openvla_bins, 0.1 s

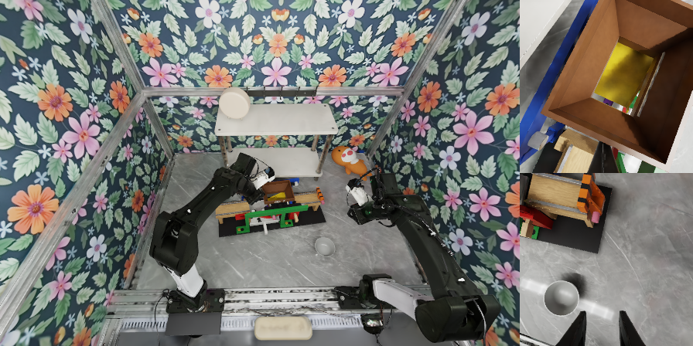R 350 149 790, -16 26 95, 93 -28 23, 30. L -1 91 864, 45 33 83, 53 64 -55, 0. Camera 908, 0 -63 -78

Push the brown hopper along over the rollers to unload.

128 128 128 128 128 128 83 131 128 128 128 128 128 0
